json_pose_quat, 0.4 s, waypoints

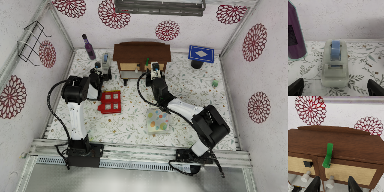R 417 -43 222, 96 24 -11, 24 -97 -1, 40. L 543 289 45, 99 -3 -14, -3 -100 0, 91. Camera -122 -21 935, 46 1 -89, 5 -100 1
{"right": {"position": [0.417, -0.043, 0.222], "rotation": [0.086, -0.739, -0.087, -0.663], "gripper": 0.040}, "left": {"position": [0.543, 0.289, 0.045], "rotation": [0.010, 0.756, -0.011, 0.654], "gripper": 0.091}}

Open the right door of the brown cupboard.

{"right": {"position": [0.414, -0.038, 0.219], "rotation": [0.090, -0.740, -0.096, -0.659]}, "left": {"rotation": [0.010, 0.757, -0.011, 0.654], "gripper": 0.092}}
